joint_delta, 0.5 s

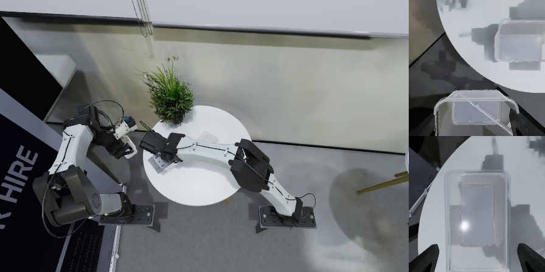R joints 69 130 109 -49 11 26, 218 165 70, 30 25 -92, 66 -75 1, 92. L joints 18 77 56 -61 22 65, 250 325 119, 25 -31 -92, -75 -66 2, 77. Camera -132 -14 886, 48 3 -87, 2 -100 -2

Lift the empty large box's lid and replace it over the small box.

R499499497503496500474 L500492502500499502494
